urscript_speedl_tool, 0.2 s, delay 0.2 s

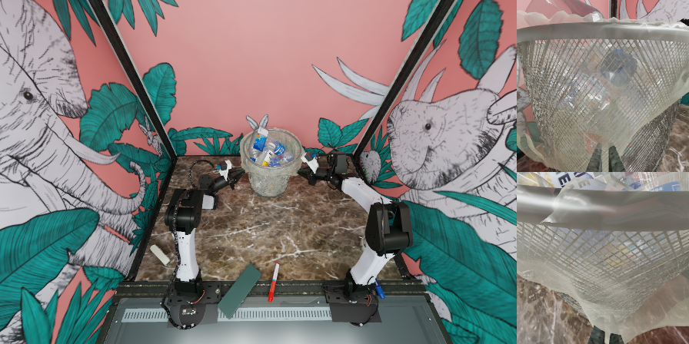R 193 694 567, -79 41 46, 51 2 86, 3. L -70 699 574, 87 -17 46, 46 -2 -89, 3. Camera 890, 0 78 63, 100 0 0

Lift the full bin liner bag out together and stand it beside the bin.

speedl(in_tool([0.120, -0.014, -0.060, -0.06, 0.10, -0.15]), a=5) # right
rq_move(255) # right
speedl(in_tool([0.132, 0.015, 0.016, -0.03, 0.12, 0.17]), a=5) # left
rq_move(255) # left
